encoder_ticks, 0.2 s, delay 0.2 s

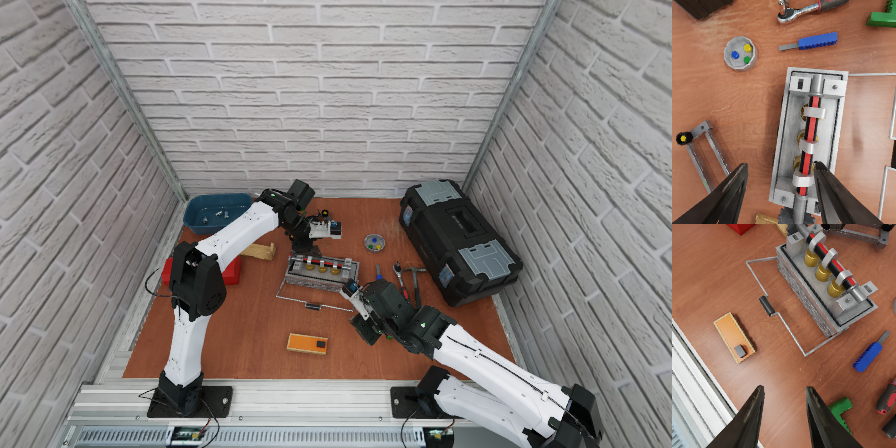R joints 47 50 38 -39 0 -1, 174 -119 147, 42 45 -79, 74 -67 0, 39. L joints -32 125 116 -61 18 59, 399 -8 146, 11 -44 -89, -99 7 -15, 55. Camera -123 -59 886, 64 0 -77, 0 -100 1
2580,2618,2475,1605,2046,2032,39,1681,3469,3365,1357,2257,2725,55

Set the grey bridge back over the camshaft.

2580,2618,2475,1605,2046,2032,40,1742,3491,3402,1457,2285,2629,66
